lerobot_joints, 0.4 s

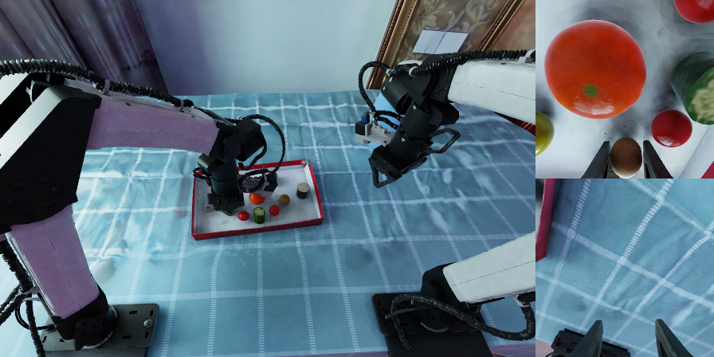R joints 9 87 67 -71 0 -22, 249 -271 119, -1 0 -100, 50 -86 -1, 47. L joints -42 110 70 -50 0 38, 248 83 18, -1 0 -100, -99 -17 1, 30. Camera -73 9 551, 61 -3 -80, -4 -100 1
{"right_j1.pos": 8.7, "right_j2.pos": 86.7, "right_j3.pos": 66.8, "right_j4.pos": -70.9, "right_j5.pos": -0.2, "right_j6.pos": -21.5, "right_grip.pos": 50, "left_j1.pos": -42.3, "left_j2.pos": 110.5, "left_j3.pos": 70.3, "left_j4.pos": -50.3, "left_j5.pos": 0.0, "left_j6.pos": 37.8, "left_grip.pos": 32}

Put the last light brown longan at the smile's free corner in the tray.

{"right_j1.pos": 8.7, "right_j2.pos": 86.7, "right_j3.pos": 66.8, "right_j4.pos": -70.9, "right_j5.pos": -0.2, "right_j6.pos": -21.5, "right_grip.pos": 51, "left_j1.pos": -42.2, "left_j2.pos": 107.6, "left_j3.pos": 74.3, "left_j4.pos": -57.3, "left_j5.pos": 0.0, "left_j6.pos": 37.9, "left_grip.pos": 42}
